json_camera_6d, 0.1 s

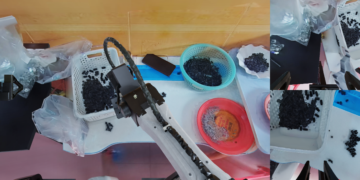R -32 50 614, -18 10 98, 92 -33 20, 26. L -374 -8 489, -1 1 100, 100 1 0, 93. Camera 728, 0 -46 -89
{"right": {"position": [-0.032, 0.050, 0.614], "rotation": [-0.348, -0.937, 0.033, 0.920, -0.335, 0.202], "gripper": 0.026}, "left": {"position": [-0.374, -0.008, 0.489], "rotation": [0.015, -1.000, 0.007, 1.000, 0.015, 0.005], "gripper": 0.093}}

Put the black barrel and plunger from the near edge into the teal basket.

{"right": {"position": [-0.003, 0.066, 0.611], "rotation": [-0.378, -0.923, -0.077, 0.898, -0.385, 0.212], "gripper": 0.027}, "left": {"position": [-0.374, -0.008, 0.489], "rotation": [0.015, -1.000, 0.007, 1.000, 0.015, 0.005], "gripper": 0.093}}
